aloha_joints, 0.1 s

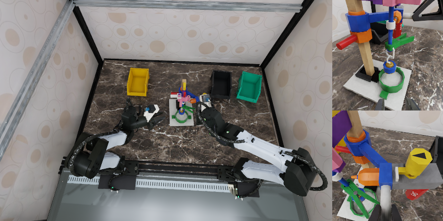R joints 51 65 38 -6 29 17, 281 -94 189, 84 26 -48, 29 -96 -1, 12. L joints -21 73 13 42 42 12, 253 95 143, 44 -87 -23, -89 -45 0, 26. Camera -156 48 978, 46 3 -89, 5 -100 0
[-0.362, 1.273, 0.233, 0.730, 0.739, 0.215, 0.28, 0.890, 1.139, 0.662, -0.096, 0.503, 0.304, 0.12]

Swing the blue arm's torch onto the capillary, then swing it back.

[-0.362, 1.273, 0.233, 0.730, 0.739, 0.215, 0.28, 0.932, 1.169, 0.694, -0.138, 0.581, 0.382, 0.00]
